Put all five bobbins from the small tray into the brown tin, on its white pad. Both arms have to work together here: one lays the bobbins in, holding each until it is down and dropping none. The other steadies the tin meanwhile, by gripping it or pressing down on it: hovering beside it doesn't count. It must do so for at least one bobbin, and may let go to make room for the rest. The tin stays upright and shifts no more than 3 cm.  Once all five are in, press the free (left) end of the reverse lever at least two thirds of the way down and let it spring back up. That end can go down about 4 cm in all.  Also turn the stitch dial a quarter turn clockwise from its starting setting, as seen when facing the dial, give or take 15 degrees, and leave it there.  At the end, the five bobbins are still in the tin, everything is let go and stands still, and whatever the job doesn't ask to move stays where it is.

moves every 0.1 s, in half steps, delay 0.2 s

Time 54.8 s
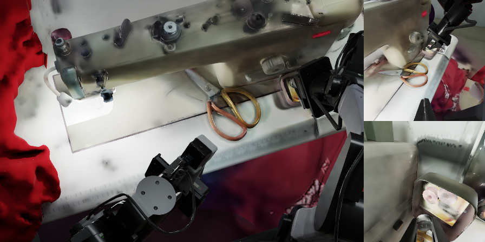C573 R560740343473586544536551422020 L512707298563542565572500431000

R501534504
R500530500
R498526499
R499526497
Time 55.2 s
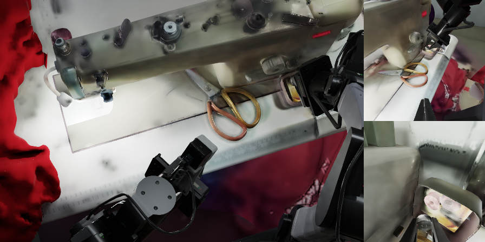C573 R560741344473585545537552423020 L512707298563542565572500431000

R499526496
R499528496
R498524495
R496518492
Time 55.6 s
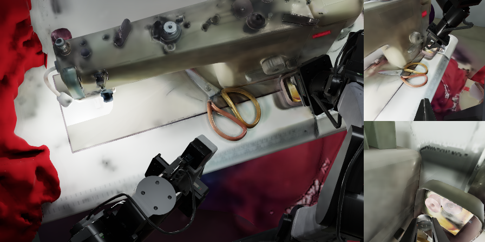C573 R560743345473585545537552423020 L512707298563542565572500431000

R498510495
R498506495
R498504495
R498504493
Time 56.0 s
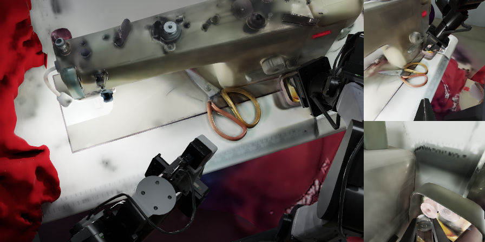C573 R560744345473585545537552423020 L512707298563542565572500431000

R498504493
R498504493
R496504492
R496504494
R498504495
R498504493
R498504493
R498504495497500501514
R498504495497500501506
R498504493
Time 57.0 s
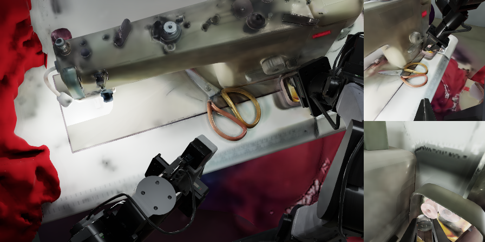C573 R560744345473585545537553423022 L512707298563542565572500431000

R499506491
R501504492
R500504494
R500504494
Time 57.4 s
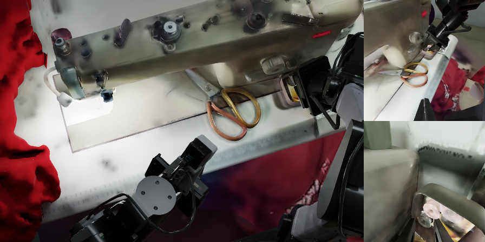C573 R560744345472584546536554424026 L512707298563542565572500431000

R501480485
R505456479
R512434472
R521414478
R544412502498504489500
R562418524491506482500
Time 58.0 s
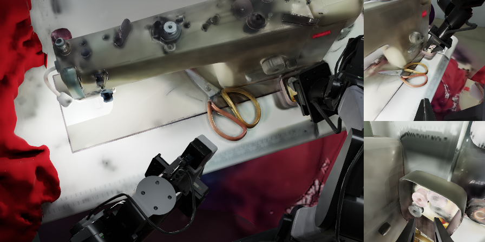C573 R560743339471587539534548419026 L512707298563542565572500431000

R578436531481508476500
R587462524471510475500
R591480513464512475500
R590482508462512474500
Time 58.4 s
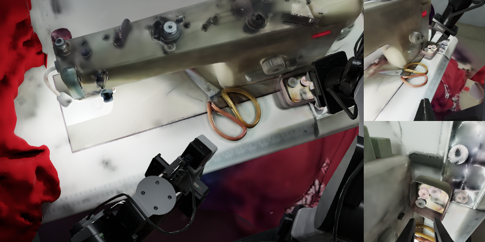C573 R567734340478592532533538414026 L512707298563542565572500431000

R569476509476508479500
R562482511479508480500
R556488509481508483500
R554490515484508484500
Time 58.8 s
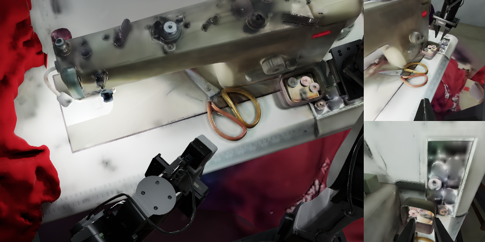C573 R578735341489598513532516407026 L512707298563542565572500431000

R543496515494508487500
R531498515501506490500
R524498517506506494500
R521502520508506494500
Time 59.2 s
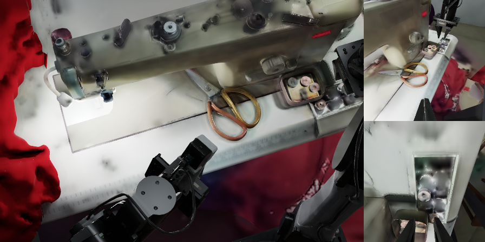C573 R582737340494600502531504405026 L512707298563542565572500431000

R521506520508504494500
R520510522508504494500
R523512525510504495500
R524508529513504494500
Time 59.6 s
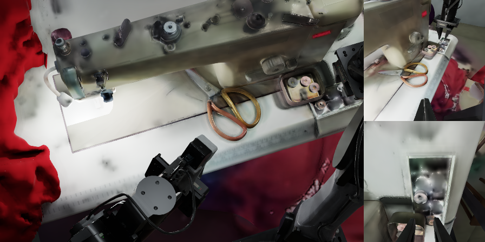C573 R583739339494600500531502405026 L512707298563542565572500431000

R524502529513504494500
R521496531513504494500
R521494531513504494500
R522492529513504494500
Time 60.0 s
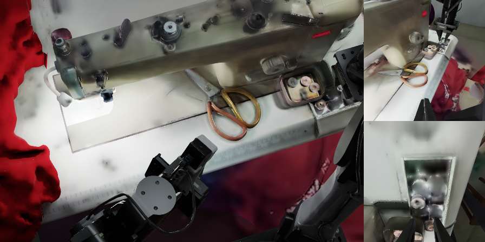C573 R583741339494600499530501405026 L512707298563542565572500431000

R522492529513504494500
R519492526511504493500
R514492522510502495500
R509492518508502496500
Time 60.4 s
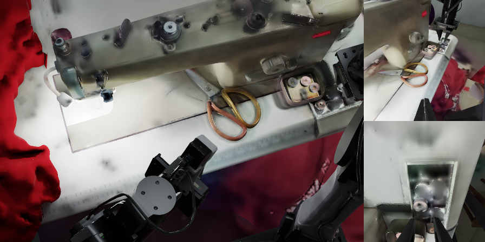C573 R584741340495600502530503405026 L512707298563542565572500431000

R506492513
R504492508
R502494505
R502494505
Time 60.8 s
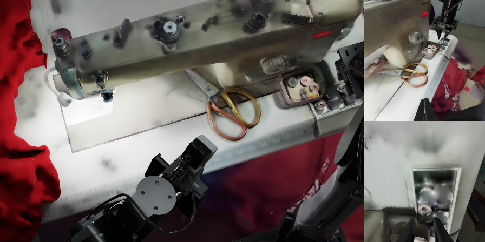C573 R585741342496600505529505404026 L512707298563542565572500431000

R501494503
R501494503
hold
hold
hold
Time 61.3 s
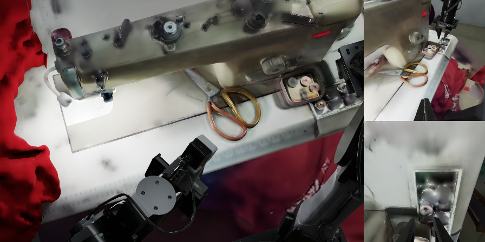C573 R585741342497600505529506404026 L512707298563542565572500431000

hold
R499508497500498500511
R499516496500498500511
R499520496500498500506
R498526493
R496530488
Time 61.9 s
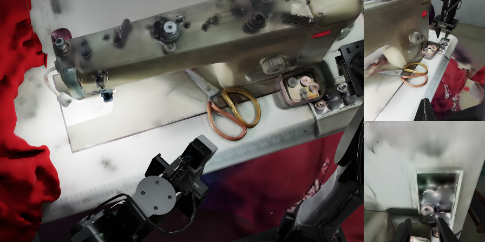C573 R586740343497600507528507404036 L512707298563542565572500431000

R493536485495498502500
R491540482492498504500
R491538484492498504500
R491536484492498504500
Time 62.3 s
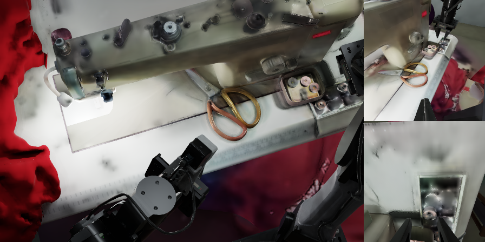C573 R587742344498600509528509404036 L512707298563542565572500431000

R491532482492498504500
R489528482492498504500
R490528480492498504500
R490528480492498504500
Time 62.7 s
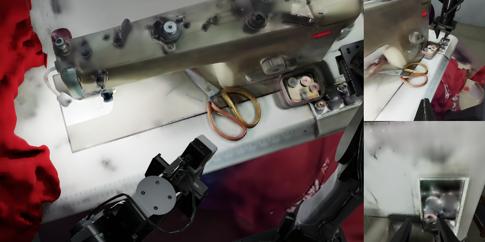C573 R587743344498600509528509404036 L512707298563542565572500431000

R490528480492498504500
R491522484492498504500
R494512492
R497504497
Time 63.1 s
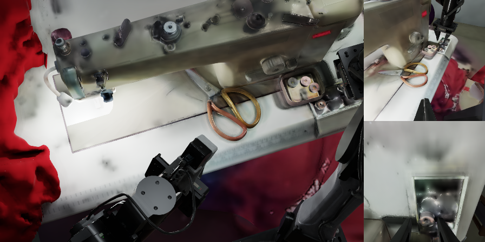C573 R586745342497600506528507404036 L512707298563542565572500431000

hold
hold
hold
hold
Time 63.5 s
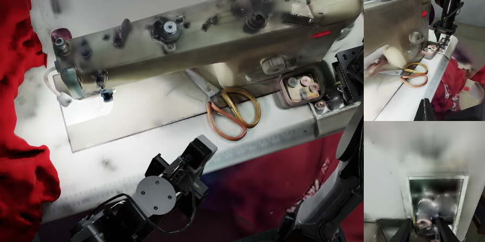C573 R586746342497600505528506404036 L512707298563542565572500431000

R500498500500498500479
R500498500500498500479
R500498500500498500489
hold
hold
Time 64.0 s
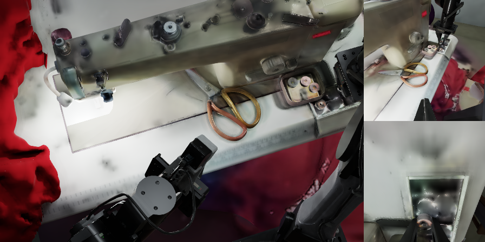C573 R586746342497600505529506404020 L512707298563542565572500431000

hold
R500498500500500500506
hold
R500472500504500501500
R499448502505500504500
R489424500509500505500
R480402504514500507500
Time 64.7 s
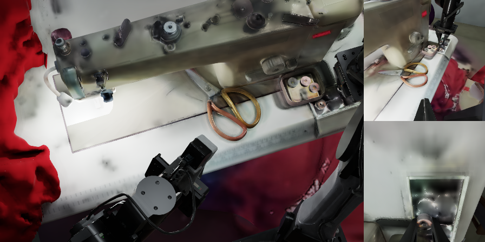C573 R586746341496600504529505405020 L512707298563542565572500431000

R451410502524500510500
R424432499526500516500
R419460495521500518500
R416482498519500519500
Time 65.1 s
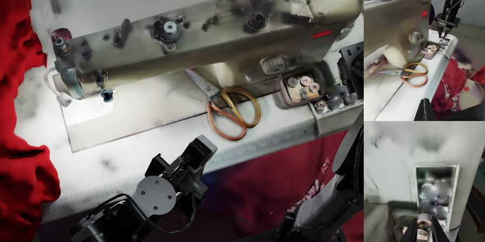C573 R584737341495599511529511405020 L512707298563542565572500431000

R427488509522502516500
R436484514524504515500
R445478519526504511500
R455476525524506510500
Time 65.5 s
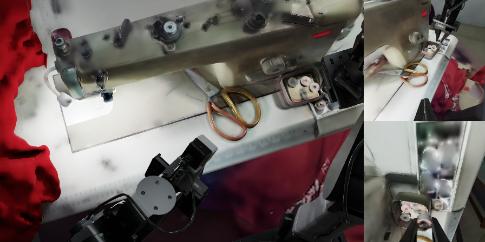C573 R571736337487598514530518406020 L512707298563542565572500431000

R466486524520506509500
R475492523516504508500
R479496522513504505500
R481498523513504505500
